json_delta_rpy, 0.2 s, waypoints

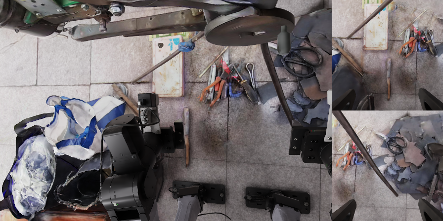R 276 -173 309, 49 2 -87, 1 -100 -2, 92. L 274 183 296, 44 1 -90, 2 -100 0, 92. Camera 300 -1 855, 1 30 -96, 0 -96 -30

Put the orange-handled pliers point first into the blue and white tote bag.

{"left": {"position": {"x": 2.8, "y": -2.9, "z": -4.4}, "rotation": {"roll": 0.0, "pitch": -1.2, "yaw": -1.0}, "grip": 0.57}}
